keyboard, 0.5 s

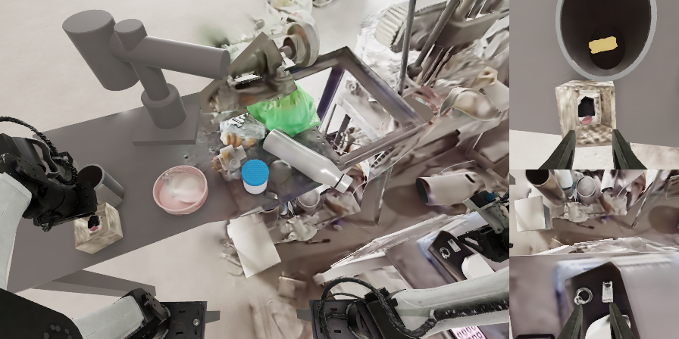R 544 599 160, -15 93 34, 94 3 34, 26. L -405 498 200, -22 95 21, 92 13 37, 34. Camera 623, -1 85 53, 100 1 0

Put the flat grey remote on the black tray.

L> x1
